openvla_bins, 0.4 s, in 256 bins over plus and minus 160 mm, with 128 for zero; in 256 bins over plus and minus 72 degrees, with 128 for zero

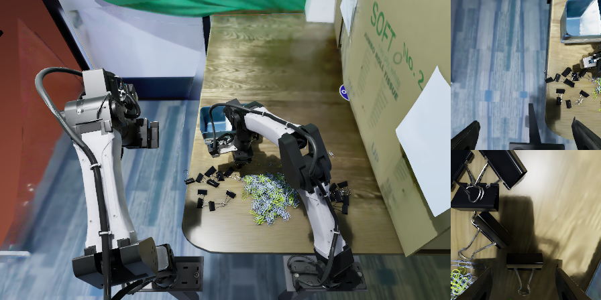R 44 32 991, -13 57 81, -20 -82 54, 62. L -226 -28 689, -1 11 99, 100 -3 1, 92. Camera 866, -2 -57 -82

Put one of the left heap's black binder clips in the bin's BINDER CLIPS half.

128 129 128 128 128 128 168 128 128 128 128 128 128 255
